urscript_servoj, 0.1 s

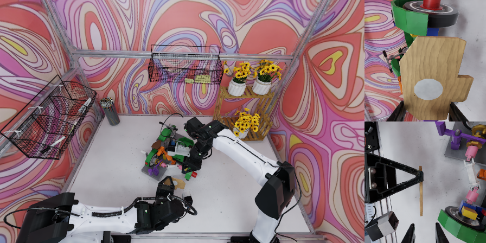R joints 39 106 102 -77 -27 -35, 241 -9 189, -19 45 -87, 94 -16 -29, 22. L joints -76 78 32 -1 -59 53, 211 62 117, 92 -13 -38, -36 14 -92, 47. Camera -90 15 818, 70 -1 -72, 0 -100 2
servoj([0.6850, 1.8461, 1.7727, -1.3438, -0.4796, -0.6123]) # right
rq_move(196) # right
servoj([-1.3302, 1.3590, 0.5556, -0.0128, -1.0287, 0.9168]) # left
rq_move(127) # left

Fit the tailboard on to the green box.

servoj([0.6829, 1.8501, 1.7719, -1.3445, -0.4756, -0.6105]) # right
rq_move(195) # right
servoj([-1.3032, 1.3457, 0.5527, 0.1641, -1.0321, 1.0537]) # left
rq_move(250) # left
